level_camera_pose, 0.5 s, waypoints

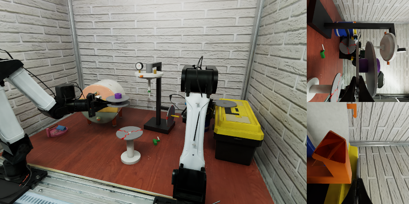R 305 282 789, 72 0 69, 0 -100 0, 4. L -212 261 735, 98 1 20, 0 -100 1, 4. Camera 462, 0 32 95, 100 0 0
R576571447572500569500400500004 L447565434598501520500400501004

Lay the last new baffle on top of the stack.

R574563444572502569501400502000 L447565434598501520500400502000
